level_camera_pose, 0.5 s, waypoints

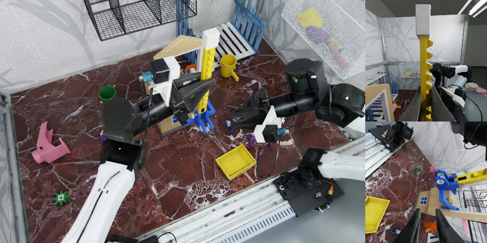R 142 587 357, -90 43 -7, -41 -79 46, 30. L 48 417 348, 87 -27 41, 43 2 -90, 16. Camera 857, 0 86 51, 100 0 0
R535647339410543493459421546030 L512604337587473541543502410016

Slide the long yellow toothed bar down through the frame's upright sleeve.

L512608337587472540542502409000
